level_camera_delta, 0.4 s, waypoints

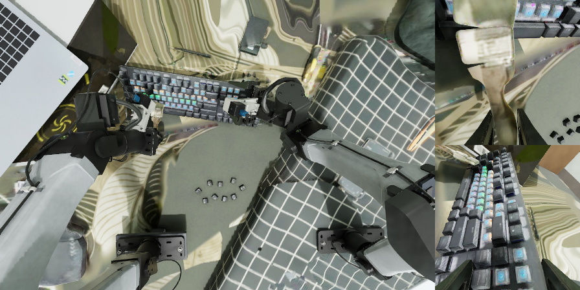R 42 522 128, -82 41 41, 21 -45 87, 75. L -173 530 9, 29 95 11, 95 -27 -16, 26. Camera 605, 1 100 -3, 100 -1 0

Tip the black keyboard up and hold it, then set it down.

R500500500500500500487 L472507504501501503474
